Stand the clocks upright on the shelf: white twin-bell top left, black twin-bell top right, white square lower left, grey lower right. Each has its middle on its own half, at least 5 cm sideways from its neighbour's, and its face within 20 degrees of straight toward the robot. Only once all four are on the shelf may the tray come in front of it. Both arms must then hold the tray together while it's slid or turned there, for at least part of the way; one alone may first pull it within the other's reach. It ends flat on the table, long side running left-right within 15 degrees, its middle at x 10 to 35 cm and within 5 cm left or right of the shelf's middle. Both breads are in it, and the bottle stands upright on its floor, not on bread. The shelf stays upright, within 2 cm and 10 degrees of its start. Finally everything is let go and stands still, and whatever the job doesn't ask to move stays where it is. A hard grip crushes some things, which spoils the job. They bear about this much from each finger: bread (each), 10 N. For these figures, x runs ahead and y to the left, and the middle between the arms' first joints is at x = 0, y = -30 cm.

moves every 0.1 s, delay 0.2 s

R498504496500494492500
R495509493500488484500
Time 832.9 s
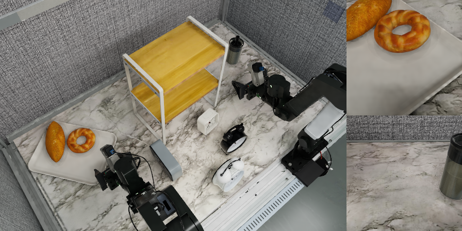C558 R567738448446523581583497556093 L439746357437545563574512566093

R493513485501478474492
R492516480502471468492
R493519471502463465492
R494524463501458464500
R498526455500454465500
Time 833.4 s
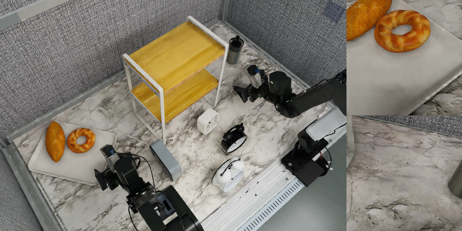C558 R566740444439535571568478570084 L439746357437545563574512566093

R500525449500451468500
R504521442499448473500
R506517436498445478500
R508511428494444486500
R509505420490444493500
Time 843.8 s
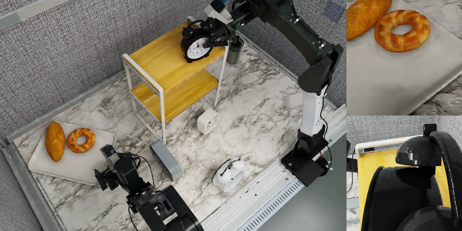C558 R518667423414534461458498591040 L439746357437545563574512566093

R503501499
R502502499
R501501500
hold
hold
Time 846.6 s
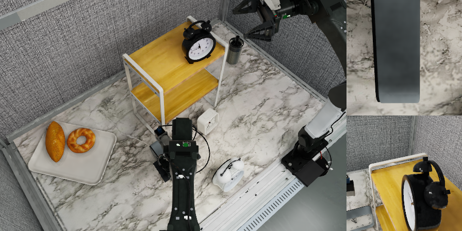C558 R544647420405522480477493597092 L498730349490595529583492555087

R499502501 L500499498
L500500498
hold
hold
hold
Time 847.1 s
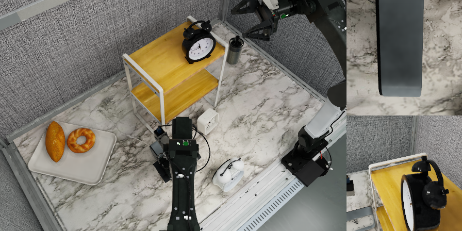C558 R543647421405522479477494597092 L498729348490596527582493557087

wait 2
L499516505
L497531510
L496547512
L495553513
L495542514504501500500
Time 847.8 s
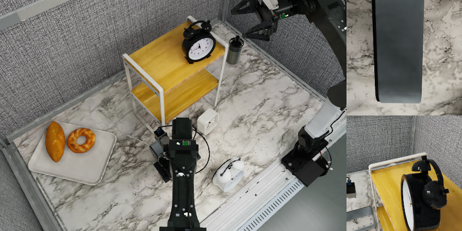C558 R543648421405522479477495597092 L499734349490596526582493557087

L495530515506501501500
L496517513506501501500
L496511510504501501500
L496507506
L496507502
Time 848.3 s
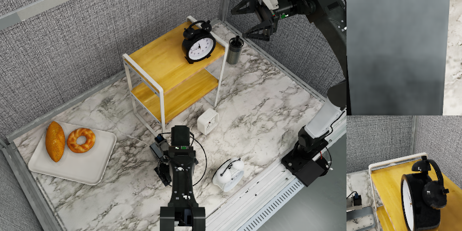C558 R543648421405522479477495597092 L498748352490596526582493557087

L497506499
L497506498
L496506497500501501460
L496506497500501501460
L497505497500500501460
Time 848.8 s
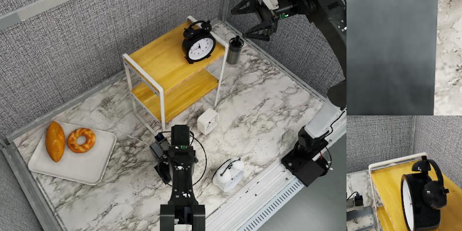C558 R543648421405522479477495597092 L498748354490595528582492556078

L499501500501500500460
L499500501501500500460
L499500501501500500460
L500500501501500500460
R502511489499499499500 L498491498
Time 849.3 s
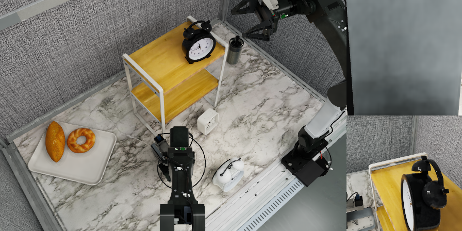C558 R543648421405522479477495597092 L497750353490596527583493556045

R503522478498499498500 L496481495
R503539463498497497500 L492462487503501502490
R501545455500495498500 L489444482505503503490
R495552455503491500494 L487433478507514506490
R488554460505489503494 L486433476506524509490
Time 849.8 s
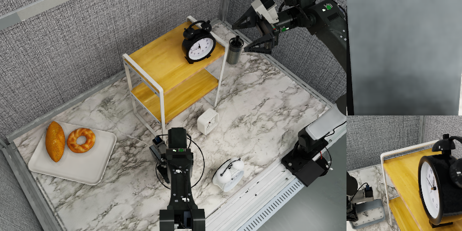C558 R545658412406524475474501597092 L496747349490596527583493556045

R478556466506486505500 L492456477498536509490
R472556468506485506500 L498476480491546509490
R468553471506484507500 L504491487489552506490
R466551471505484508500 L507496491490556503490
R464551473503485508500 L509495496493557500490
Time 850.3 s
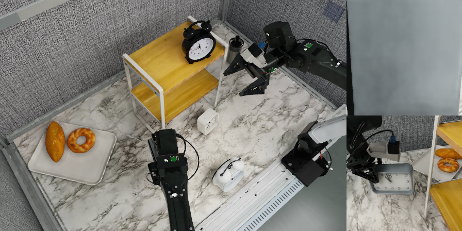C558 R541685391414525455455503589086 L490730342491594532596500527045

R462554473501485507500 L511494499496557497490
R461554474498483506500 L512493501500553494490
R460552474495482506500 L513493500502549491490
R463546475494482506500 L513492501503540491490
R468540473493484505500 L514490502504533490490
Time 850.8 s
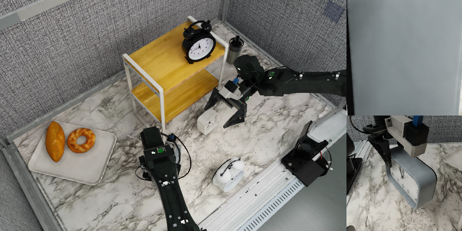C558 R529712378427524436436505576086 L490733339508598520594499466045

R474524475496488506500 L513489503504523492490
R478514476497492507500 L512488503504514493490
R485502485499495507500 L511487502504508494490
R491498492499498505500 L510487503503504494490
R495498498499499503500 L509488503503502495490
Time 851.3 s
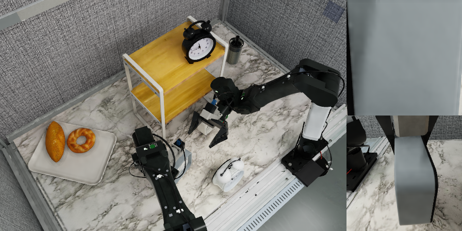C558 R518728368438518424424510564086 L491734338519597516579495438045

R497500499 L509488503502501495490
R498503499 L508490502502501495490
R499504499 L506493501501501497490
R499504499 L504497499
R500503499 L502498499
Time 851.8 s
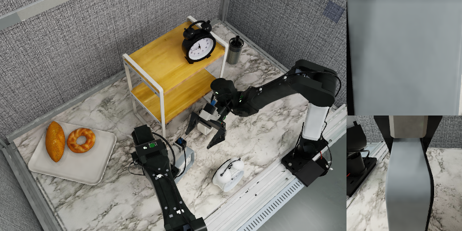C558 R517727367438515423423507564086 L493731339523596518577494436045

hold
hold
hold
hold
R492508490
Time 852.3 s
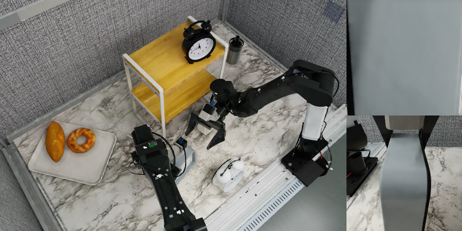C558 R517728367438515423423508563086 L494731339524595517577492436045

R485515481500499499500
R480519474
R476516476
R476505485501504502500
R477498492501505504500
R481494499501505504500
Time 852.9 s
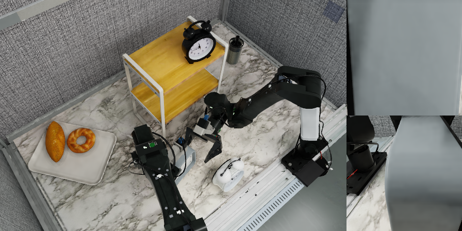C558 R514736357444516419420513558086 L494731339524595517577492436045

R484494502502505504500
R488495504502504503500
R490495504502504503500
R491496504501504503500
R492496504501504502500
